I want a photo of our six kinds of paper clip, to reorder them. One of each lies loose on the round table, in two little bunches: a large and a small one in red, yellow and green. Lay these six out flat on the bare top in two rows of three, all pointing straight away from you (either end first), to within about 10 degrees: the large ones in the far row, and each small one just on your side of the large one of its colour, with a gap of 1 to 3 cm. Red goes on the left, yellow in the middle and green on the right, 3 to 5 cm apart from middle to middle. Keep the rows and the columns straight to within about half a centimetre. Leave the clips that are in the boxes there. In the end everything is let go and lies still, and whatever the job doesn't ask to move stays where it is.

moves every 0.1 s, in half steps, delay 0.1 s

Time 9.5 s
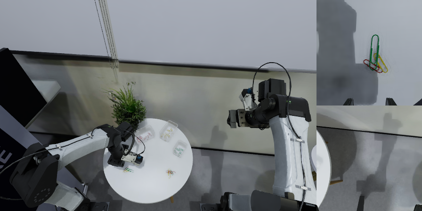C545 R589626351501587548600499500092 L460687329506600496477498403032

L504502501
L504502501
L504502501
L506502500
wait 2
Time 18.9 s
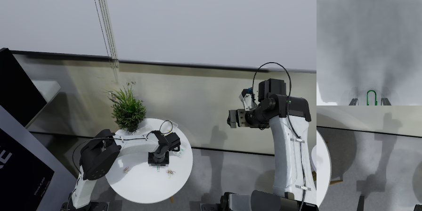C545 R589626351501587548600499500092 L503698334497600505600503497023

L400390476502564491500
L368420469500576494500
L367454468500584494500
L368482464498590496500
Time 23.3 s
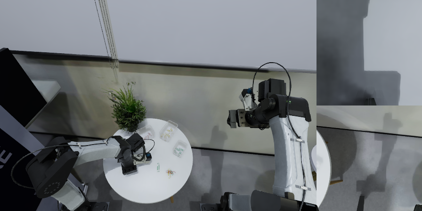C545 R589626351501587548600499500092 L470701327506600501530499405000

L491500498
L483500495
L473500491
L464500486
L458500486
L460500488
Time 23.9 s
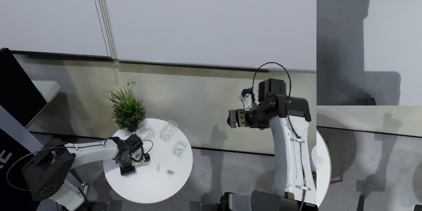C545 R589626351501587548600499500092 L467701326506600501531499405000

L467500492
L474500493
L480500495
L483500495
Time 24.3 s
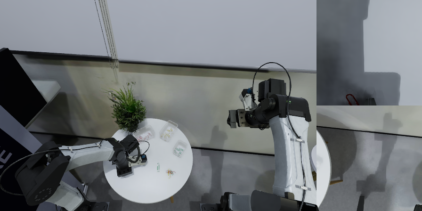C545 R589626351501587548600499500092 L464701325507600501530499405000

L489486501501502499500
L493474507503500497500
L496452507
L500434508
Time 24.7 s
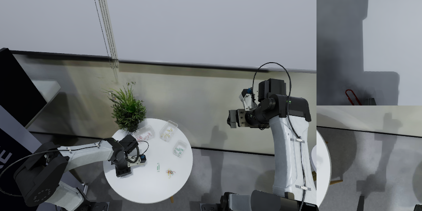C545 R589626351501587548600499500092 L462700323505600499530497405000

L497426519507500495500
L490428523508500494500
L484446523508500494500
L490456523508502494500
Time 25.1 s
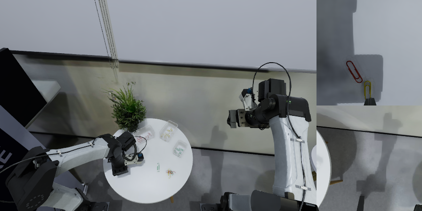C545 R589626351501587548600499500092 L459693323504600498531497405000

L498466523508504494500
L505470521508502494500
L507472520510502492500
L507472520510500492500
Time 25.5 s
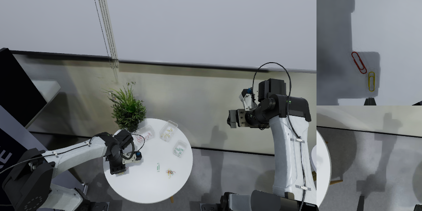C545 R589626351501587548600499500092 L458692324504600498530497405000

L505474518508500494500
L505474518508500494500
L506478514507500495500
L503486508
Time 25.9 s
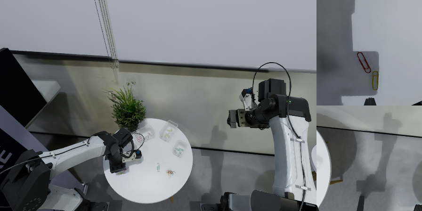C545 R589626351501587548600499500092 L459689325506600501530499405000

L500494503
hold
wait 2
L500516494500502500532
L497532489500502500532
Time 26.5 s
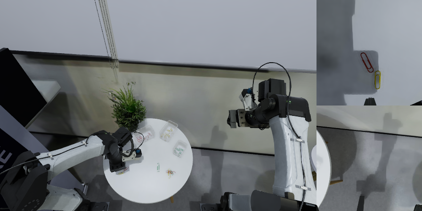C545 R589626351501587548600499500092 L459688326506600501530499405013

L490554478497502500518
L484572464494504503500
L486564465493504505500
L489552471493502505500
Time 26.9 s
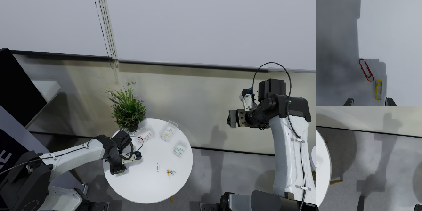C545 R589626351501587548600499500092 L458695325508600503530501405031

L490542478494502503500
L490540478493502505500
L490534475492502506500
L490530478492502506500
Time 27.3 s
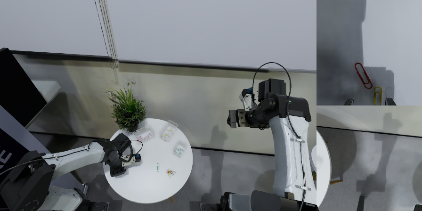C545 R589626351501587548600499500092 L458698325509600505530502405031

L490526478492502506500
L490526478492502506500
L490526478492502506500
L490526478492502506500
L494520483493502505500
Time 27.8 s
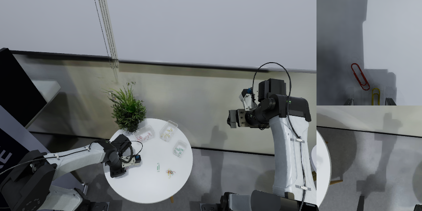C545 R589626351501587548600499500092 L457700323507600502529500404031

L497510492
L498504496
hold
hold
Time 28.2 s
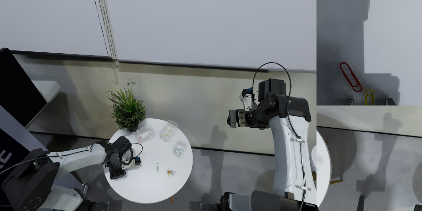C545 R589626351501587548600499500092 L457701322506600501529499404031

hold
L501502499500500500474
L501502499500500500474
L498502496497500500491
hold
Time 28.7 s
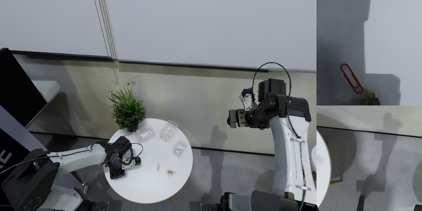C545 R589626351501587548600499500092 L457701322506600502529500404007

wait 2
L503488503500500497500
L507474507503500497500
L509454508
L509436511504498496500
L515426522510452492500
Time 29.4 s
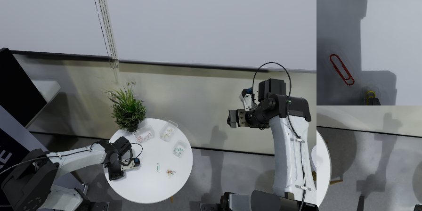C545 R589626351501587548600499500092 L455698320503600497529496404007

L515428525511406494500
L512444522511378497500
L511456524513366498500
L508466527513400498500
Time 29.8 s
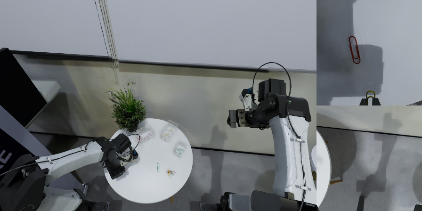C545 R589626351501587548600499500092 L457692319504600498568496427007

L507470528513436498500
L507472528513466498500
L507472525514482499500
L507472525514488499500
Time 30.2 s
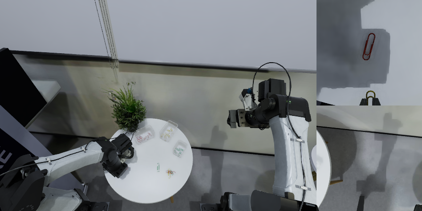C545 R589626351501587548600499500092 L457692319503600499584497445007

L507472525514492499500
L505478521513496498500
L502488513507498498500
L500494506
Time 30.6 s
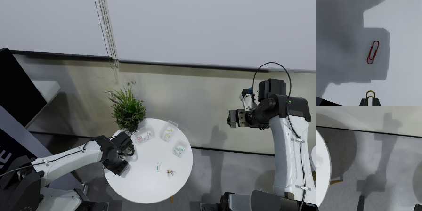C545 R589626351501587548600499500092 L458689322504600505586499448007

L500496503
hold
hold
hold
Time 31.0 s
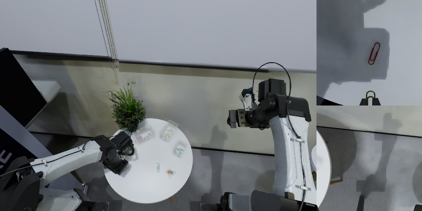C545 R589626351501587548600499500092 L458689323504600505586499448007

L523500499500490500500
L545500495500478500500
L590504487499458501500
L620510485496442502500
L638512485497430500500
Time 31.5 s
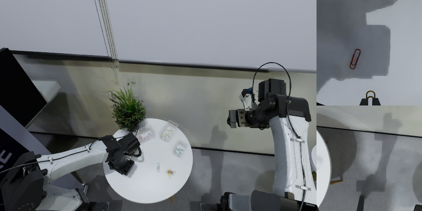C545 R589626351501587548600499500092 L471687321503600505590500457007

L641512488500422500500
L614534491501426501500
L583560492500432503500
L541568491499452504500
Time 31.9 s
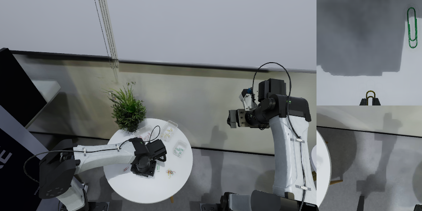C545 R589626351501587548600499500092 L492690319502600507599499487007

L518562489499470504500
L504546490499484504500
L494542489499492507500
L485538489498496509500
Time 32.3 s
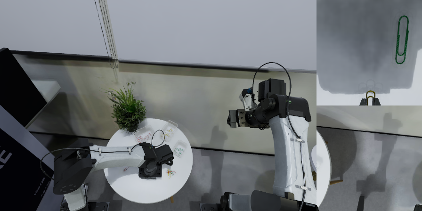C545 R589626351501587548600499500092 L497695319504600508600496499007

L483536489496498510500
L480534490496498510500
L480534490496498510500
L480534490496500510500
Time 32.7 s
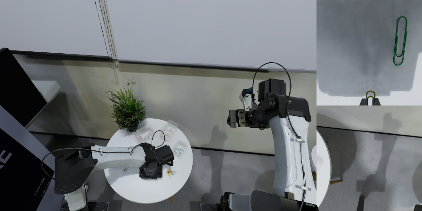C545 R589626351501587548600499500092 L497695319504600508600496500007

L480534490496500510500
L481526491496500510500
L491514495
L497506497
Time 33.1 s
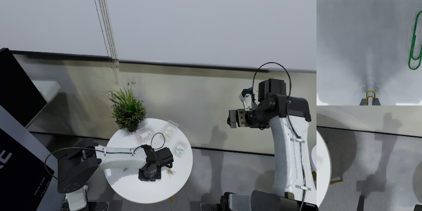C545 R589626351501587548600499500092 L495699318500600506600500500007

L497502497
hold
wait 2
L504488504501500499525
L510474507503500494525
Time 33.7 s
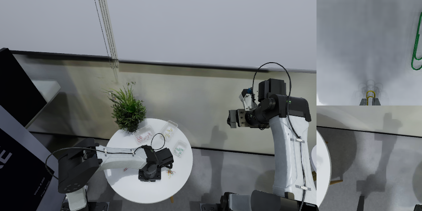C545 R589626351501587548600499500092 L495699317499600506600501500018

L491450510503518494514
L470426516503536494500
L430406526504564493500
L396406537501584493500
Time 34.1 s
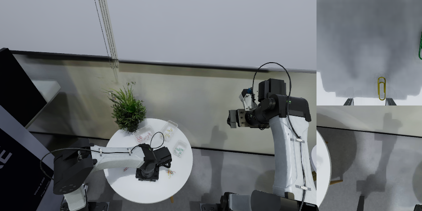C545 R589626351501587548600499500092 L489692318499600506599502488031

L373438536500600497500
L374470534500610494500
L402494521498606496500
L428504513497598494500
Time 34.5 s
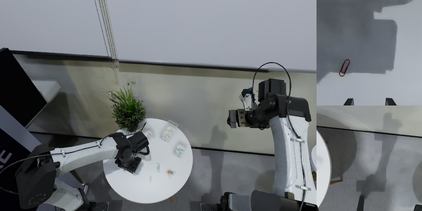C545 R589626351501587548600499500092 L466687325500600506587503450031

L462506509497572494500
L482508511500548492500
L499498507501528490500
L503494503501516490500
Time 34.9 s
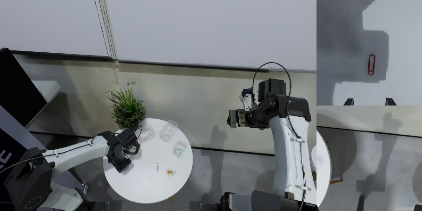C545 R589626351501587548600499500092 L460689326500600503570502429031

L507490501501510490500
L507490501501506490500
L510488501501504490500
L509488502501504490500
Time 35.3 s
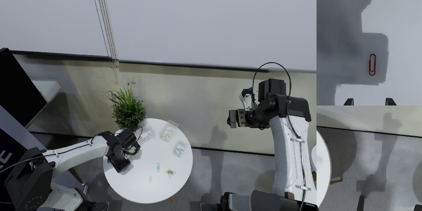C545 R589626351501587548600499500092 L460690326501600503568502426031

L509490502501502490500
L506492503501502493500
L504496498
hold
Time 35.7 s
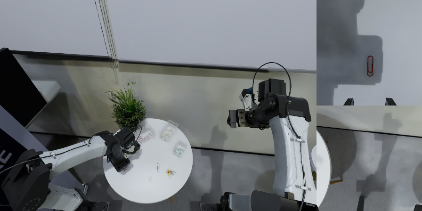C545 R589626351501587548600499500092 L461688326505600503567499426031

hold
hold
hold
L504516504
L509534508
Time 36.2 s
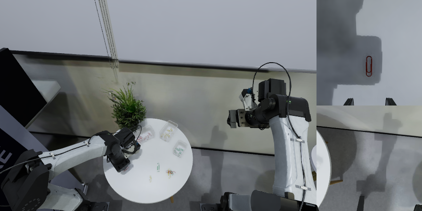C545 R589626351501587548600499500092 L461688327506600504567499426031

L509552508
L506566503495498506500
L500558497493498507500
L497546494493498507500
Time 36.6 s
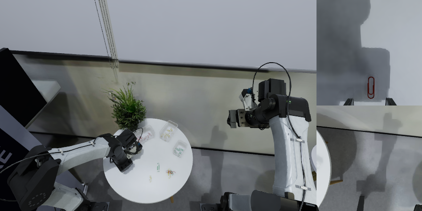C545 R589626351501587548600499500092 L463696329507600506567499426031

L497534494495498506500
L497530494496498504500
L495522493496498504500
L495516493496498504500
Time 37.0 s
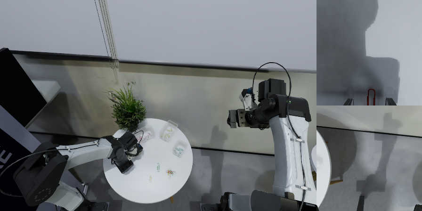C545 R589626351501587548600499500092 L463699329507600505567499426031

L497512494496498504500
L497512494496498504500
L498512496496498504500
L498512496496498504500
L497510497
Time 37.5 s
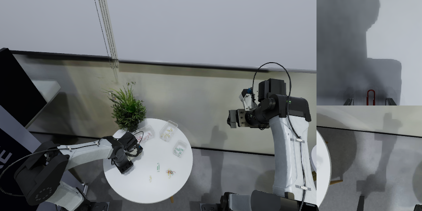C545 R589626351501587548600499500092 L463700329506600504567499426031

L499504499
hold
hold
L500502500500500503474
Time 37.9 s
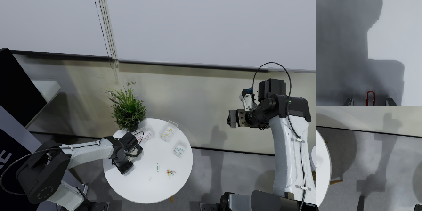C545 R589626351501587548600499500092 L463701329505600504567499426031

L500502500499500501474
L500502497499500501490
hold
hold
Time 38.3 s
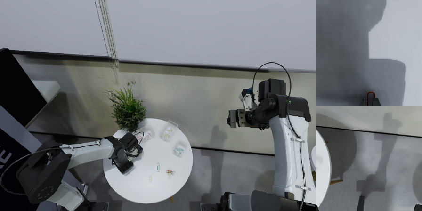C545 R589626351501587548600499500092 L463701329505600504568500426007

hold
L504488504501500499500
L509474508504500496500
L514454505503458497500
L523434505504416496500
L538430505508382494500
L545434504513362495500
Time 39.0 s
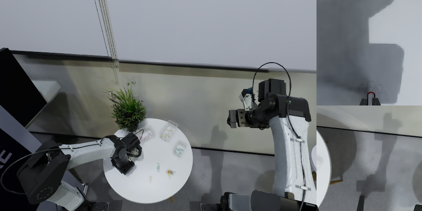C545 R589626351501587548600499500092 L465696325501600500585499447007

L531450507513394495500
L519464518514430494500
L508472521513462495500
L507474520511482497500
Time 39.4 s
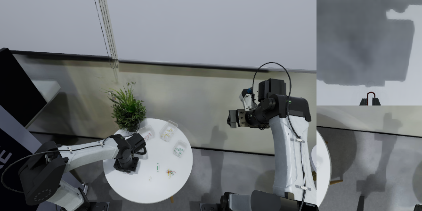C545 R589626351501588548600499500092 L468693324500600502599501486007

L507474520511492497500
L507474520511496497500
L505478515508498497500
L503484511506500497500
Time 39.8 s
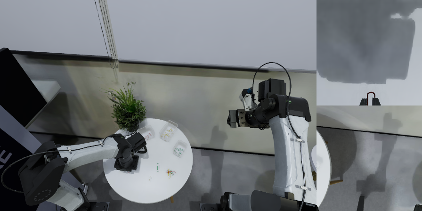C545 R589626351501587548600499500092 L468692326500600505600501491007

L502490507
L500494503
hold
hold
